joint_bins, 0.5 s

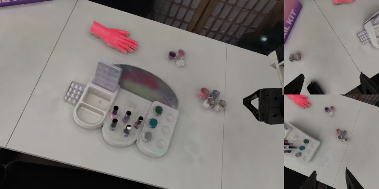R joints 15 84 94 -68 -5 -7, 335 -290 281, 49 24 -84, 41 -91 -2, 46. L joints -5 80 80 -62 13 22, 325 338 230, 44 -25 -86, -49 -87 0, 92. Camera 8 -13 711, 50 -6 -86, 24 -95 21

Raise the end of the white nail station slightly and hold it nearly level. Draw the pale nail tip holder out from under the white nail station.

150 156 136 152 113 111 128 113 148 116 153 146 158 255
